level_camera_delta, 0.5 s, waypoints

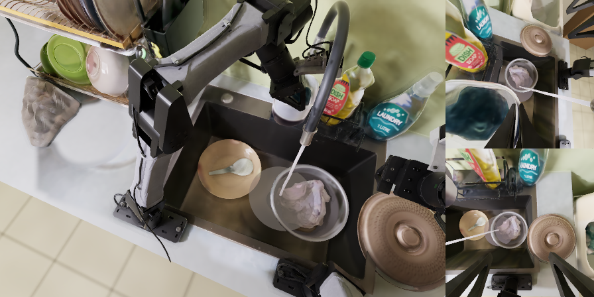R 362 454 147, 17 89 43, 93 1 -38, 92. L 184 460 336, 57 76 -32, -20 -25 -95, 7. Camera 907, 1 90 43, 100 -1 0

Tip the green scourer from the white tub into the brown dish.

R500500500500500500500 L494500497497499501493
